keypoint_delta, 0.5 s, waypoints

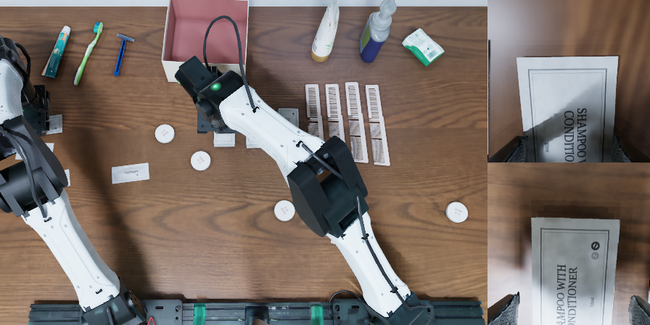R -38 856 390, 1 96 26, 100 -1 0, 61. L -466 877 394, -17 99 -3, -15 1 99, 46. Camera 891, 1 95 32, 100 -1 0

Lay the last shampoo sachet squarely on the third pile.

R502456498485494510494501509 L501455498493494510490503522
